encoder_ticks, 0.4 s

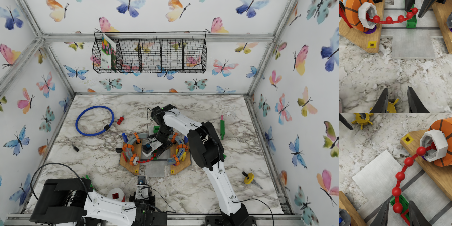R joints 35 136 112 -75 -30 -107, 294 8 55, -40 34 -85, 64 76 0, 31. L joints -91 102 46 -35 -51 -92, 128 45 39, 78 0 -62, 0 -100 1, 29. Camera -122 -60 883, 63 0 -78, 0 -100 0
2448,3597,3319,1194,1708,830,31,1009,3208,2570,1654,1469,1002,29

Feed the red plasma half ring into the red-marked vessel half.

2447,3596,3317,1195,1708,830,25,1009,3208,2570,1654,1469,1002,29
